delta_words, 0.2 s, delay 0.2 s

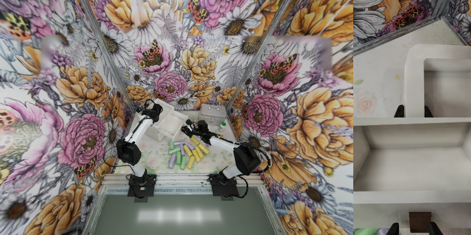R 63 706 471, -82 36 45, 49 4 87, 33. L -256 639 513, -61 67 43, 50 -11 86, 17. Camera 901, 1 76 65, 100 -1 0

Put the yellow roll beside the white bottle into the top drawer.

R right 53 up 2 near 8 tipright 3 open 31 L right 1 down 2 away 1 cw 1 tipright 1 close 14
